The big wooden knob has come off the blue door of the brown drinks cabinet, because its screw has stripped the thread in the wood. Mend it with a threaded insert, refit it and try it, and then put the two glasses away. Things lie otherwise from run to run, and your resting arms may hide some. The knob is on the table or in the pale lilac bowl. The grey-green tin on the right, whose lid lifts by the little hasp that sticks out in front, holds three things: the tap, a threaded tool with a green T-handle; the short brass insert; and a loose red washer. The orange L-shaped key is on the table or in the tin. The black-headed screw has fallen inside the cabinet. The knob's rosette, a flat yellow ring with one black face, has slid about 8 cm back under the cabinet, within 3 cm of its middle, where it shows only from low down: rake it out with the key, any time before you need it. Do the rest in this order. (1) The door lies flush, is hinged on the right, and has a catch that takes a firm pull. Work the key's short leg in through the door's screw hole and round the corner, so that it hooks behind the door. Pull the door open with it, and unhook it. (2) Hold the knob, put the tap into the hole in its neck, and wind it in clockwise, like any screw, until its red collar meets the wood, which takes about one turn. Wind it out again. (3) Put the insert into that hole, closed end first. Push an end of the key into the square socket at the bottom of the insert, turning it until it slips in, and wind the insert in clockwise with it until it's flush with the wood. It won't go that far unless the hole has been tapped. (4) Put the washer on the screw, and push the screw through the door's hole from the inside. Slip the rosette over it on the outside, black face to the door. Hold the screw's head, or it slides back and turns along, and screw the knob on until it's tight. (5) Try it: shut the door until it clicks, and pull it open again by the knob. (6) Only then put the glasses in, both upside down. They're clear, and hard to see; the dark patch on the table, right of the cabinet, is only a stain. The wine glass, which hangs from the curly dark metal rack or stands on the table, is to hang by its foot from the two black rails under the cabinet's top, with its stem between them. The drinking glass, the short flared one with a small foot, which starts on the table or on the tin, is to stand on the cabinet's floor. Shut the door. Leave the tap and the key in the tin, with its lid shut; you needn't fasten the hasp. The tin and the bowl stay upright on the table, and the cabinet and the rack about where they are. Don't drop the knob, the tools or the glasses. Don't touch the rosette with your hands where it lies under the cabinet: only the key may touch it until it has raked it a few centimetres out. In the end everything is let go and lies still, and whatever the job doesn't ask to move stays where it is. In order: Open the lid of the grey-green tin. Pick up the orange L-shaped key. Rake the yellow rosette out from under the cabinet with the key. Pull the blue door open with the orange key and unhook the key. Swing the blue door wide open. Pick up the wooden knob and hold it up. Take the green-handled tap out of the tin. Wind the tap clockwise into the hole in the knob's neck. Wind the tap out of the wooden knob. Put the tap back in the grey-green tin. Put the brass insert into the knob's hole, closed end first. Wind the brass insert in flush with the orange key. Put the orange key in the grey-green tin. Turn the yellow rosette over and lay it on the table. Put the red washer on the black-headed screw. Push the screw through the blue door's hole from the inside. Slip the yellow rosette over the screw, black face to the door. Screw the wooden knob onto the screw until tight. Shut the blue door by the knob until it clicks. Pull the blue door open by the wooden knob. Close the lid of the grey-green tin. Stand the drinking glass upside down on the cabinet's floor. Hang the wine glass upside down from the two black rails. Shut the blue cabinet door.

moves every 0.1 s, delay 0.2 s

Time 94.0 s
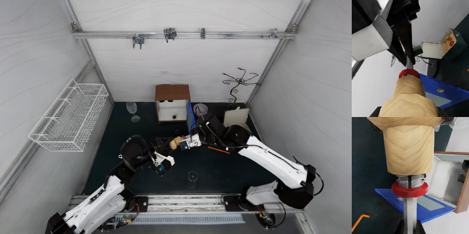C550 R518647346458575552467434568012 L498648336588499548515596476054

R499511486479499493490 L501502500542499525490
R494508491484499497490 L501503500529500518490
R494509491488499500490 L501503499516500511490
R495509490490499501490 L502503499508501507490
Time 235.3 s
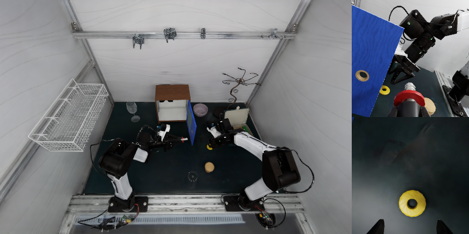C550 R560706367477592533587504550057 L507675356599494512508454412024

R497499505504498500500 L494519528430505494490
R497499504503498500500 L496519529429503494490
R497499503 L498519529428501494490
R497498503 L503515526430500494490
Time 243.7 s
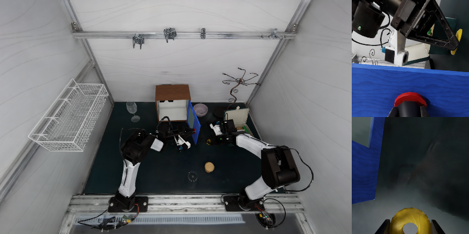C550 R554704371450578537586542528044 L529686377598500521504599485024

R488477496478513547490 L499502499422501482490
R488472497478509548490 L499503499421501483490
R487465501479502547490 L500503498421501483490
R485462503479496547490 L500502498422501483490
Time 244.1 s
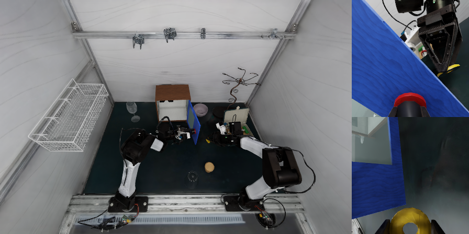C550 R552698371427557538562578502044 L529686377598500521517561422024

R482467507478490543490 L500502498422501483490
R482472509477486539490 L500501498422501482490
R483482516480489528490 L499500499422501482490
R486489521484494518490 L499499499422501482490
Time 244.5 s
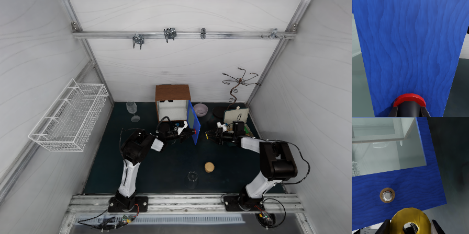C550 R548690374409528530523596483044 L529686377598501521521489403024

R487491515491496509490 L499499499423501482490
R486494507495497504490 L499500499423501483490
R489497500497498502490 L499500499424501483490
R493501498497498501490 L499500499424501483490
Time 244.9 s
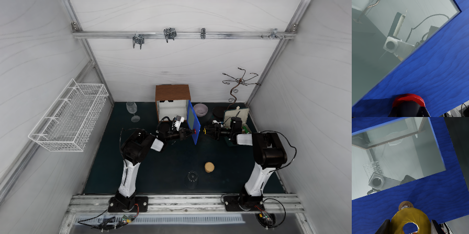C550 R544687380404514523507595470044 L529686377598501520514423438024

R497503499 L499500499429500484490
R498503500 L499500499435500485490
R498503499 L499500499451500489490
R498503499 L499500499466500492490
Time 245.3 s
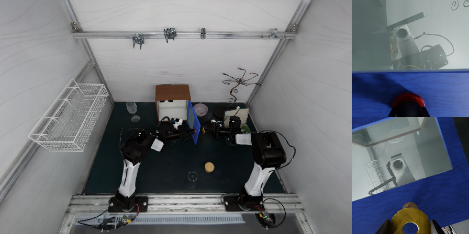C550 R543686380403513521506595469044 L529686377598501520500400504024

R498504499 L499500499480500495490
R498504499 L498500499489500497490
R498503499 L498500499495500499490
hold
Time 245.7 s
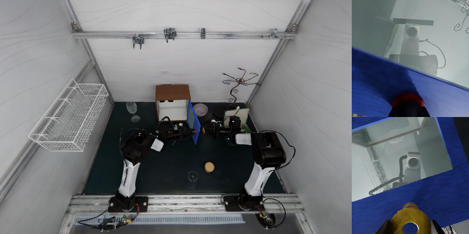C550 R542686380403513521506595469044 L529686377598501520493408538024

hold
hold
hold
hold
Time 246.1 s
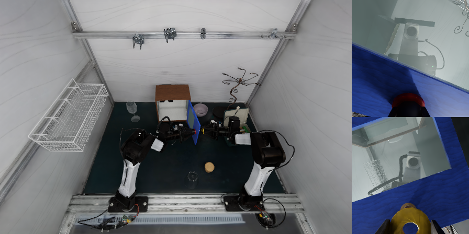C550 R542687380403513520506594468044 L529686377598501520492409541024

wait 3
R497499502501501500490
R494497503
R491498502
R491499501
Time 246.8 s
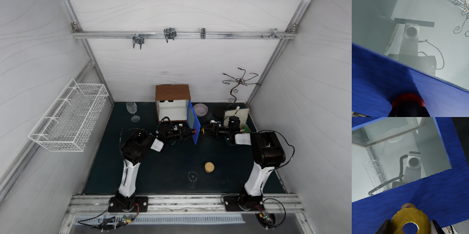C550 R542687380403513520506594468044 L529686377598501521492409541024

R495501502
R499502503
R501503503
R502504503
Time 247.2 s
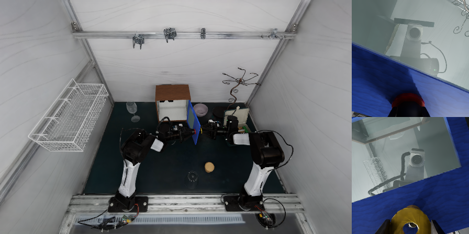C550 R538685380402512519506595469044 L529686377598500521492409541024

R502504502
R502504502
R502504501
R501503500
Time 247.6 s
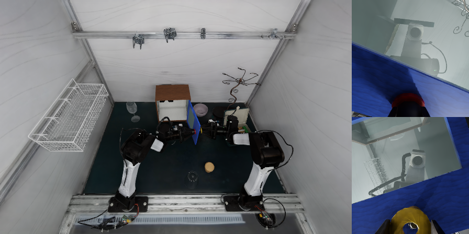C550 R539685380403512520506595469044 L529686377598501521492409541024

R501502500
hold
hold
hold
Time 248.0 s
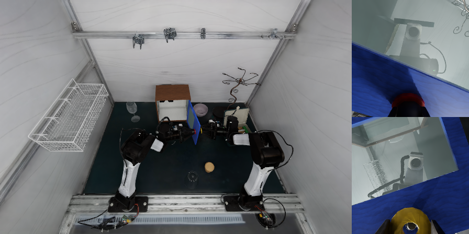C550 R539686380403513521506595468044 L529686377598501521492409541024

R499500500
R498500500
R497500499501499500490
R495500499
R494501498 L501500500514500503490
R494501497 L501501500529500506490
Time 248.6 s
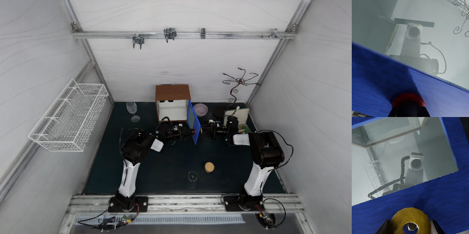C550 R539686381403513521506595469044 L529686377598501521492409541024

R495502497 L501502500546499510490
R495502498 L500503501558499513490
R495501498 L500505501567499515490
R495501498499499499490 L500506501573499516490
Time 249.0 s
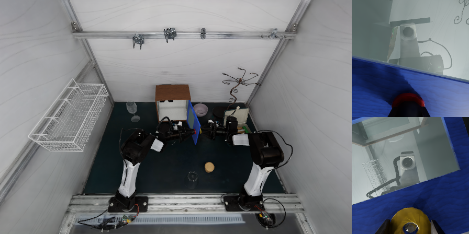C550 R538686380403513521506595469044 L529686377598501521498401515024

R496502498 L500503501576499517490
R496503498 L500501502578499517490
R496501498 L500500502579499517490
R496501498 L500500502579499517490
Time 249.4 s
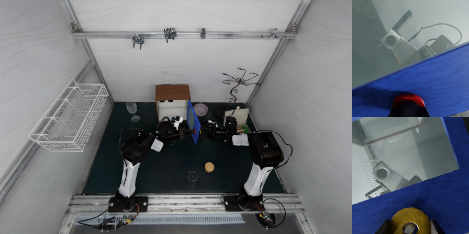C550 R537687380403514521506595468044 L529686377598501521512414450024

R496501497 L500500502579499517490
R496501497 L501500502578499517490
R496501497 L501500502578499517490
R496501497 L501500502578499517490
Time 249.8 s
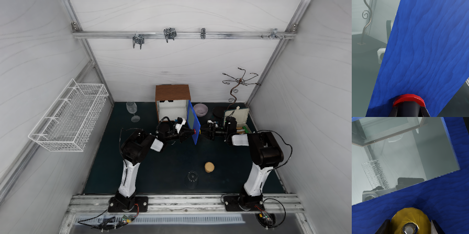C550 R536687380403514521507595469043 L529686377598501521521474406024

R495501498 L501500503578499517490
R496501498499500500490 L501500503578499517490
R496500499 L501501503577498517490
R496500499 L501501503577498517490
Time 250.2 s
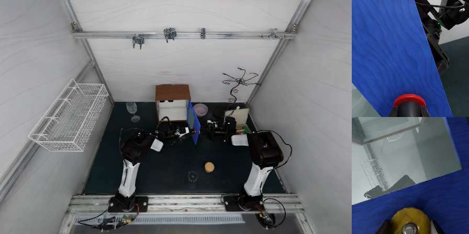C550 R535687379403514520507595469043 L529686377598501521518548414024

R496499499 L501501503576498517490
R496499500 L501500503576498516490
R496498500 L501500503570498515490
R496498500499501501490 L501500503565498514490
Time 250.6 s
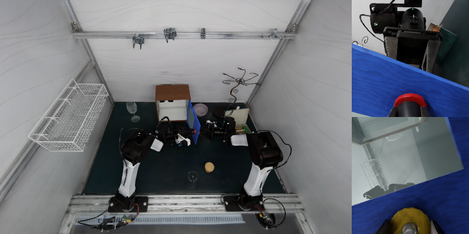C550 R534687379403514520507595469043 L529686377598500521506596471024

R496498500 L501500503549498511490
R497498500 L501500503535499507490
R498498500 L501500503520499504490
R499498501 L501499503510499502490
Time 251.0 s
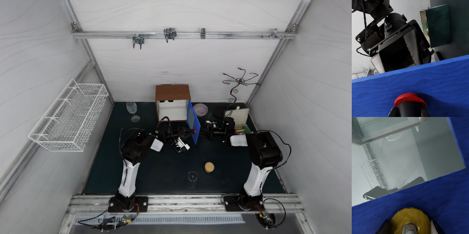C550 R533687379403514520507594468043 L529686377598500521494595529024

R500498501 L501500503505499501490
R500498501 L501500503
R500498501 L501500503
L501500503
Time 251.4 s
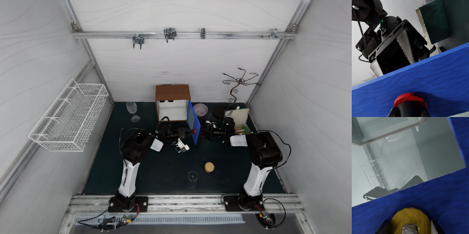C550 R533687379403514521506594467043 L529686377598500521491590542024

L501499503
L501500503
L501500503
L501499502
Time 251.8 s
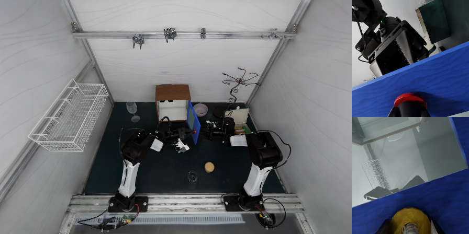C550 R533686379403513521506594468043 L529686377598500521491590542024

L501499502
hold
hold
hold
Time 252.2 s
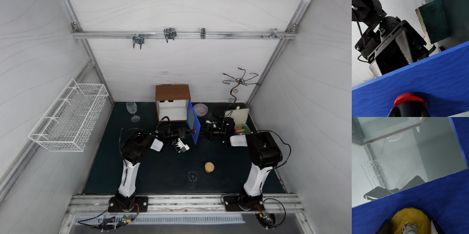C550 R533686379403513521506594468043 L529686377598500521491590542024

hold
R498495501502502500490 L499502499499502500490
R496491502504504501490 L497505498498504500490
R494491501504506501490 L494506497498507500490
R493491501503508501490 L492507496498508501490
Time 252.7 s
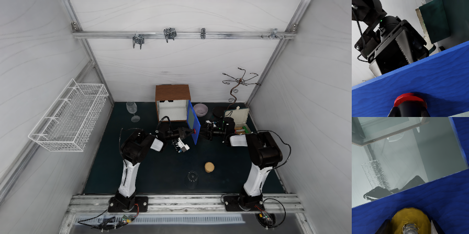C550 R533686379403513522506595468043 L529686377598500521491590542024

R492491501502509501490 L490507494499510501490
R491490501502510501490 L488507494499511501490
R491490502502510501490 L488506494500511501490
R491490502502510501490 L488506495500511500490
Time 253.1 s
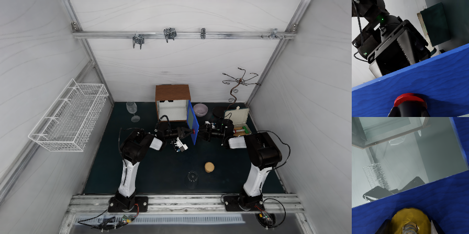C550 R530687379405513527504595468043 L527686377599500515493591541024

R491492503502511501490 L488506495500511500490
R491493502501511501490 L487507495500511500490
R492495503501511500490 L487506496500511501490
R492496503500510500490 L487506496500511501490
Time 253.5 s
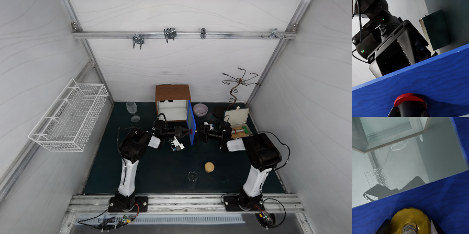C550 R527687378407513534501595468043 L523686376600500507497591541024

R492498502499509500490 L488504497500510500490
R492499501499509500490 L488502498502509500490
R494499500499507500490 L491501498502506500490
R495499499499504500490 L494501499502504500490
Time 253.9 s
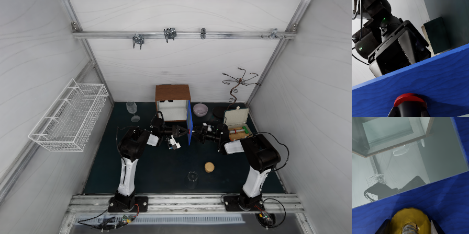C550 R523687378410513541499595468043 L520686377600500499500591541024

R497499499 L497501499503503500490
R499499499 L497501500503502500490
L498501500503502499490
L498501500503501499490
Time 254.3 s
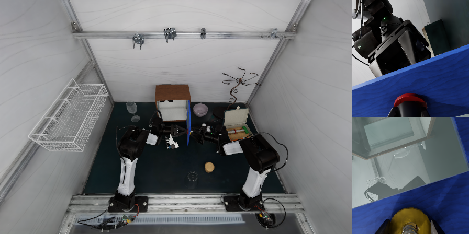C550 R522687378411512544498595468043 L518686377600500497501592540024

R499495498500502500521 L498501500503502499490
R499491497501502500521 L498500500
R500492495502500500515
R502493494502497500500
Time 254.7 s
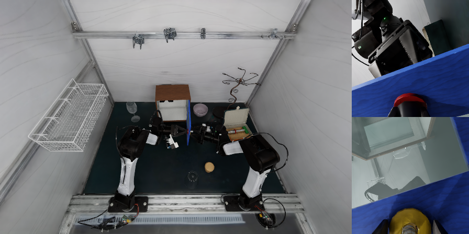C550 R522687378411513545498595468055 L518686377600500496502591541024

R514498492500496499500
R526502489499495498500
R542509490497498493500 L499501500485500501490
R552513494497502489500 L499501500470500502490
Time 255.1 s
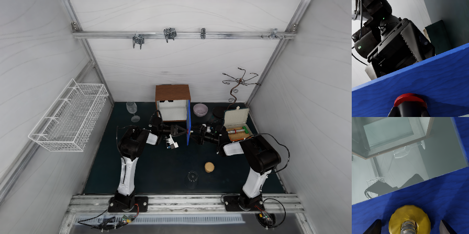C550 R523687376411513543498594467063 L518686377600499495503590543024

R545508484499500481512 L499501500452500502490
R537504472501496474512 L499501500439500503490
R528502461503492468507 L500501500429500503490
R525504456503490465500 L499502500423500504490
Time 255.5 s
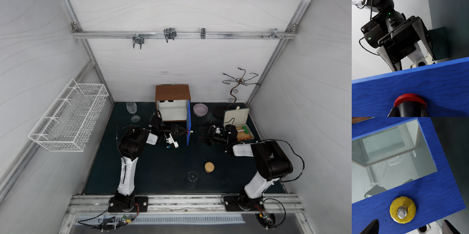C550 R538688375415524547507593465071 L518686376600499495502598518024

R527509454503487460500 L499502499420500504490
R529512450502485455500 L499502499418500504490
R530515443502478449500 L499503499417500504490
R530516437501472445500 L499503499417500504490
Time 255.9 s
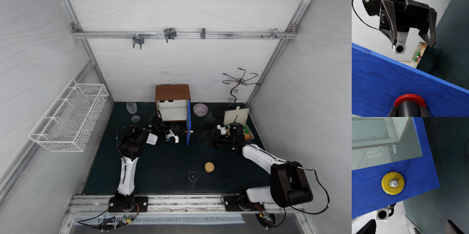C550 R544684364422547542539588474074 L518686376600500495498587451024

R527516435500464443500 L499503499417500504490
R527513437500459443500 L499502498418500504490
R526512442500455446500 L500501498419500504490
R525512447499452448500 L500501498419500504490
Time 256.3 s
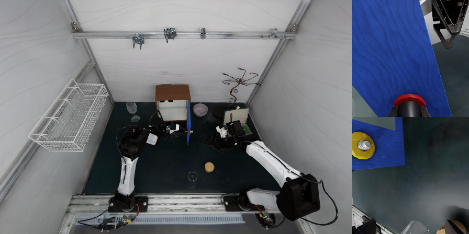C550 R548684350444578528581559496074 L518686376600500495495528404024

R518521457498451453500 L499501498419500504490
R512526465499451457500 L499501499419500504490
R508533473497461468500 L499501499419500504490
R506536479495471477500 L500501498419500504490
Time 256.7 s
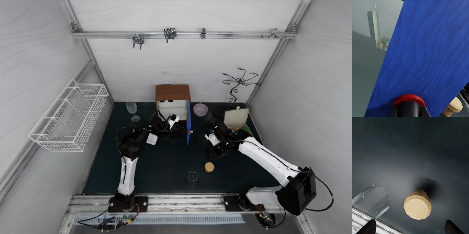C550 R548687336477597510589517542074 L518686376600500495495453412024

R510528487496484486500 L499501498420500504490
R512521491496492491500 L500501498420500504490
R509509495498496495500 L500501498426500503490
R507504497498498497500 L499501498431500503490
